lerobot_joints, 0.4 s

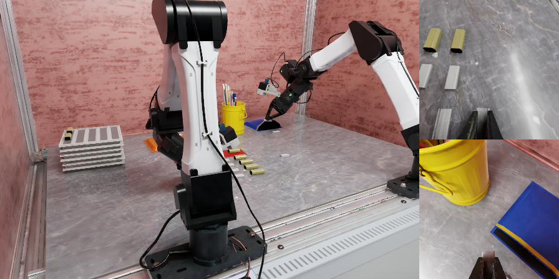R joints 1 127 96 -26 -24 -30, 544 -226 65, 50 40 -77, 62 -78 0, 13. L joints -6 101 41 -31 50 91, 224 146 17, -11 -76 -64, -99 14 1, 13. Camera -370 485 360, 85 -42 -32, -44 -90 0
{"right_j1.pos": 0.7, "right_j2.pos": 127.2, "right_j3.pos": 96.2, "right_j4.pos": -25.7, "right_j5.pos": -23.9, "right_j6.pos": -29.8, "right_grip.pos": 14, "left_j1.pos": -5.6, "left_j2.pos": 101.4, "left_j3.pos": 41.2, "left_j4.pos": -30.7, "left_j5.pos": 50.2, "left_j6.pos": 91.4, "left_grip.pos": 14}

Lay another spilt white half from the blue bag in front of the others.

{"right_j1.pos": 0.7, "right_j2.pos": 127.2, "right_j3.pos": 96.2, "right_j4.pos": -25.7, "right_j5.pos": -23.9, "right_j6.pos": -29.8, "right_grip.pos": 7, "left_j1.pos": -5.2, "left_j2.pos": 101.7, "left_j3.pos": 41.8, "left_j4.pos": -31.2, "left_j5.pos": 49.9, "left_j6.pos": 92.3, "left_grip.pos": 7}
